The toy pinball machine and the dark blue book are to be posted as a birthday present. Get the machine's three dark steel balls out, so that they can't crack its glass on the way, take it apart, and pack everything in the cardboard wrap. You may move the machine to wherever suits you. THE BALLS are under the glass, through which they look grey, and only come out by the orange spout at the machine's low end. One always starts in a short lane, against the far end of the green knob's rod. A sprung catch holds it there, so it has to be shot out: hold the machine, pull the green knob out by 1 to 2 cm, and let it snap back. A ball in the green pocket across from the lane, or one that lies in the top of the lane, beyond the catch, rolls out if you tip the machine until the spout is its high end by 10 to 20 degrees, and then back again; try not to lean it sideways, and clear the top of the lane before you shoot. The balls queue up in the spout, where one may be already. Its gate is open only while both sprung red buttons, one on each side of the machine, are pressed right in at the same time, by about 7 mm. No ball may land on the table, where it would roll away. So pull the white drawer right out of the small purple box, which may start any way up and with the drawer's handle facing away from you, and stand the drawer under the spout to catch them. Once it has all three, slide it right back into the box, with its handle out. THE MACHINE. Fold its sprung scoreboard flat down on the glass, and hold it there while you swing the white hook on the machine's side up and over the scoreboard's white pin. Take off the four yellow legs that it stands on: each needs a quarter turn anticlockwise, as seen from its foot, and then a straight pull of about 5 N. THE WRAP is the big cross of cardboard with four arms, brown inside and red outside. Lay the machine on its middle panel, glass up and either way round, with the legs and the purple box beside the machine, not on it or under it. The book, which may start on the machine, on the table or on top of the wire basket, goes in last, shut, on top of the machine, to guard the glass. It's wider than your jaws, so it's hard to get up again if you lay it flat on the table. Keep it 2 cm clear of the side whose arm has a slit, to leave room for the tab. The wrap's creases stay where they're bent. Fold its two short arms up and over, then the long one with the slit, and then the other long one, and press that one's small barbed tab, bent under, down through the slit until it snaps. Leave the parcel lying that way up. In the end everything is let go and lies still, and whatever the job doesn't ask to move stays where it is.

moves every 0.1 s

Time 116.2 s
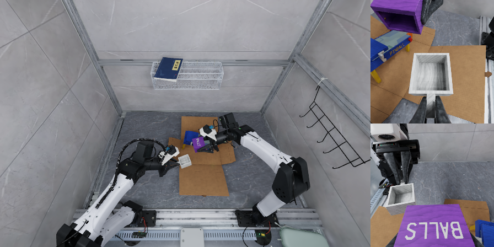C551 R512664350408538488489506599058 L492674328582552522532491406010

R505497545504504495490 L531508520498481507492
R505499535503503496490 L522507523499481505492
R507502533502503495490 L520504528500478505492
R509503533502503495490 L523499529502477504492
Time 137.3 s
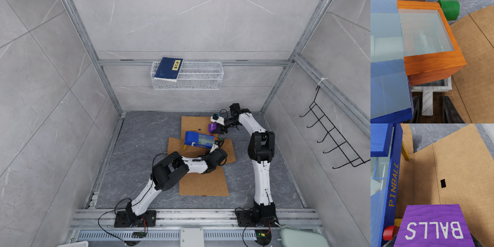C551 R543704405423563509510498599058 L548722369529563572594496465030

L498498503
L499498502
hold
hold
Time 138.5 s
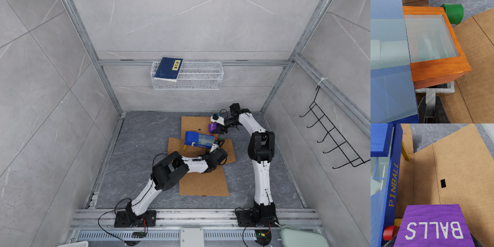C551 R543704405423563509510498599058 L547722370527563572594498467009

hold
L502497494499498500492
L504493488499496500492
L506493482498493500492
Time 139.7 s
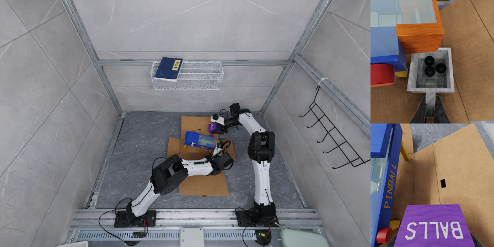C551 R543704405423563509510498599058 L547719358520574564595501470009

L496476468487510501492
L496474469488509501492
L497472469489509501492
L501474476492507499492
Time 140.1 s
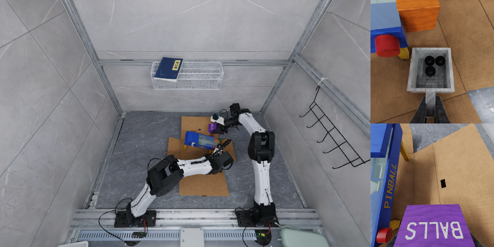C551 R543704405423563509510498599058 L544717352519581555594502465009

L503475483495506497492
L504463485497504496492
L504451484498503496492
L505436483499503495492
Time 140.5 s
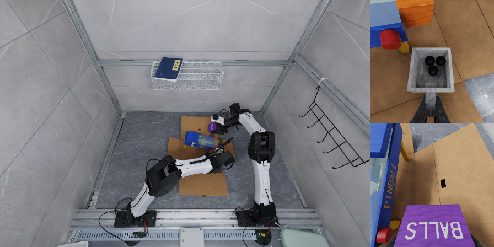C551 R543704405423563509510498599058 L544714349518584551593503462009

L505429482500502494492
L501444484500502494492
L496450485499502496492
L491453484499502498492
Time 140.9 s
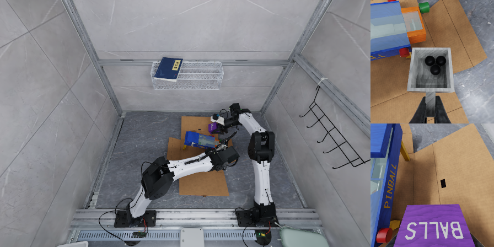C551 R543704405423563509510498599058 L546698347522583552592500460010

L493458487499501498492
L483457492500506495492
L472458497501511494492
L463460500502515495492
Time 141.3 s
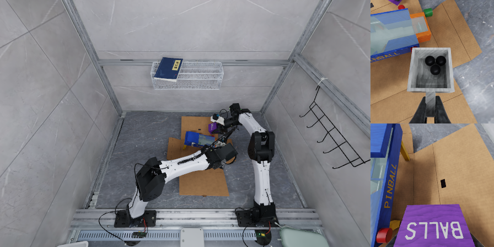C551 R543704405423563509510498599058 L540690345524583550590501456010

R500490500 L462462506503517494492
R500480500 L466467508504519493492
R500471500 L469472505504522493492
R493470495499500501490 L470475504505523493492
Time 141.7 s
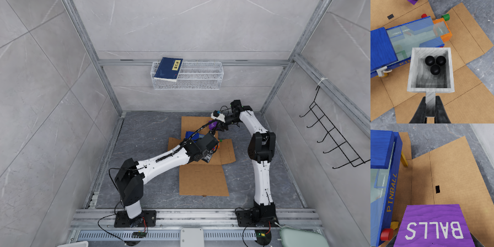C551 R543696407423562512510494599058 L525683350531582548583500445010

R487473490497500501490 L471475504505524492492
R483476486496500502490 L473475504506525491492
R473471482499500503490 L474476503506525491492
R465466479502500505490 L476478502506525491492
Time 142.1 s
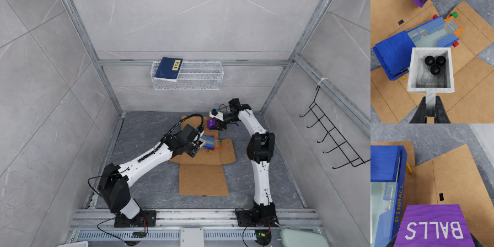C551 R538693404422562509511500599058 L511679356541580543574499433010

R462460476505501507490 L477480501506526491492
R471460486508501506490 L488483496506522492492
R474461487509501507490 L487485495506522492492
R474464486509502508490 L484486495506523492492
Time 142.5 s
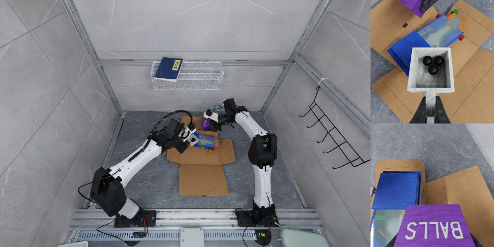C551 R529686398419558509510498599058 L502678359547579540565499424010

R471468477507501509490 L478486497506525491492
R476469484508501508490 L483487495505520492492
R475465482510500509490 L486489491505522492492
R477466479509500509490 L485491489505524492492
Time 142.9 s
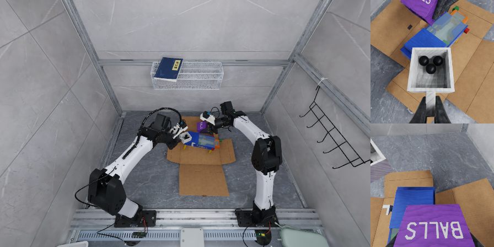C551 R521683389416553510511498599058 L491677363556576534552501415010

R476467471508500510490 L479492491504525491492
R480468479509500509490 L484493492503520492492
R481467476509499510490 L488494492503522492492
R483468474509499510490 L489494494504524491492
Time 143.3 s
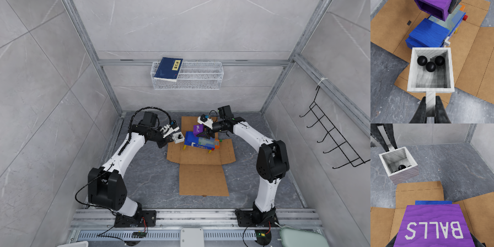C551 R515679380412547510510498599058 L481678365561574528540501408010

R482470466508499511490 L483493497505525490492
R484471474508499509490 L487493496504520491492
R486471475508499510490 L506488487503517491492
R490473478508500510490 L520483481502514491492
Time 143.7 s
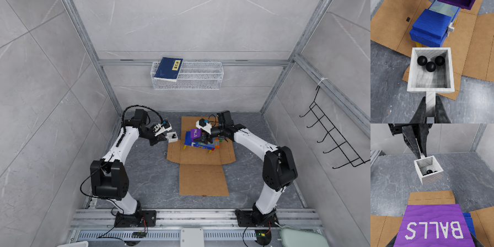C551 R510675371410542509508498600058 L472680368564574522530503405010

R492478475507500509490 L526480481502511490492
R490476477507499508490 L523479484501508490492
R491475482508499508490 L520479485501506491492
R494478488508500507490 L518479486501505491492
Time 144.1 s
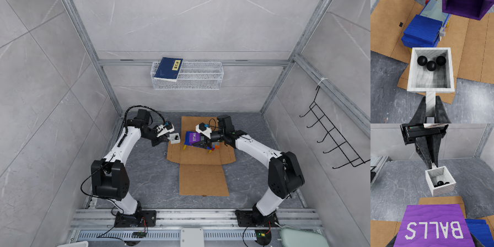C551 R508673363407536507507499600058 L476679366566573518524503403010

R497482493507501505490 L519478486501505491492
R498484497507501504490 L520477485501504491492
R499485499507501504490 L520475485501504491492
R499486499507501503490 L520474485502503491492
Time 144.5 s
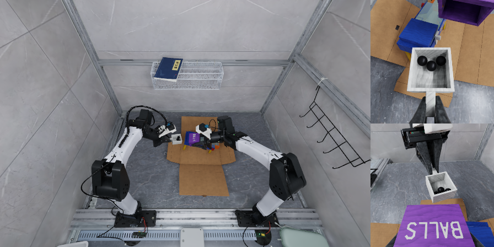C551 R507672362407535507507498600058 L479679365566573517522503402010

R499486499507501503490 L519474486502503491492
R499485499507500503490 L518475487502502492492
R499486499507500503490 L516477489502502492492
R500486499507501502490 L513479490502502492492
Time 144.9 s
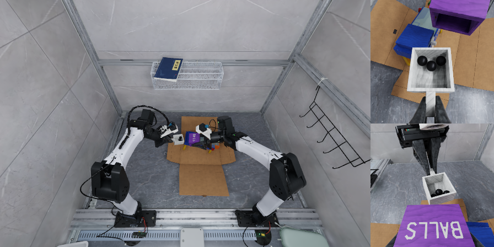C551 R507672362406534507507499600058 L481677363567572516522502402010

R500486499507501502490 L510480492502502493492
R500486499507501502490 L509480492503502493492
R500486499507501502490 L510480492503502493492
R500486499507501502490 L510480492503502493492
R500486499507501502490 L509480492503502493492
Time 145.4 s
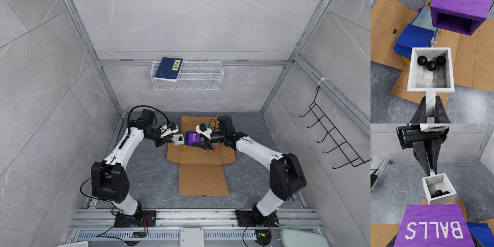C551 R507671361406534507507498600058 L481677363567572516522501402010

R500488500507501502490 L509480492503502493492
R499493501505501501490 L510480492503503493492
R500499502 L510480492503503493492
R500503503 L510480492503503493492
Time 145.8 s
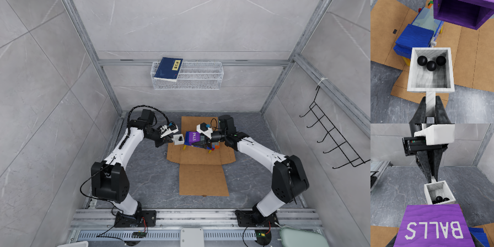C551 R507668361405532508507493600058 L481677363567572516522501402010

R500503503 L509481492503502493492
R500503503 L510480492503503493492
R500503503 L509482493503502493492
R500503503 L509485494502502493492
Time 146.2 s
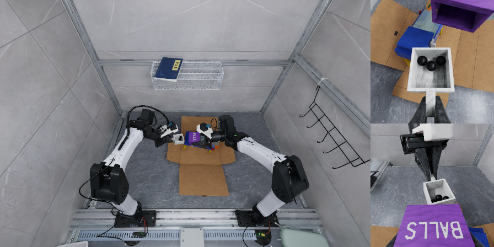C551 R507668361405532509507493600058 L481676363567572517522503403010

R500503503 L509486494501502493492
R500503502 L509486494501503493492
R500503501 L509486494501503493492
R500503501 L509486494501503493492
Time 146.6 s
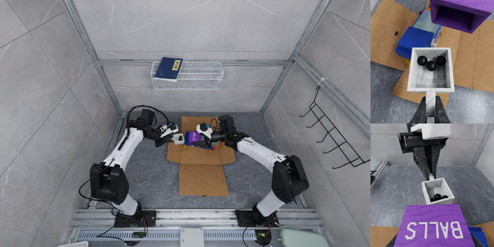C551 R507668361406532510508493599058 L481676363567572517522503403010

R500502501 L509487494501503493492
L509487493501503493492
L509486494501503493492
L509486494501503493492
L509487493501503493492
L509486494501503493492
L509487494501503493492
L512486494501504494492
L515486495500505494492
L517487495499505494492
L516491495498505495492
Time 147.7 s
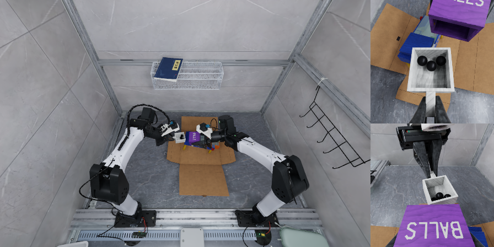C551 R507668361406532510508492599058 L483673363568571518520506402010

L512497494496504495492
L510499493495503495492
L508498493496503495492
L508497493496503495492
